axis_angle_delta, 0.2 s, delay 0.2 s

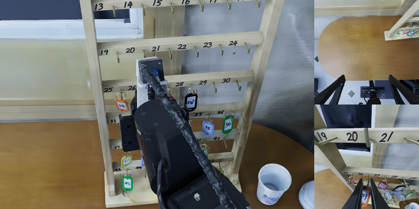R 468 19 374, 95 20 -25, 21 -98 -2, 18. L 272 278 321, 48 1 -88, 1 -100 -1, 93. Camera -4 4 949, 62 -1 -78, 0 -100 1

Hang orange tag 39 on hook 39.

right position: -0.2 -0.4 -0.2; rotation: -0.06 1.00 -0.02 3.6; gripper: 1.4
left position: 0.0 0.0 0.0
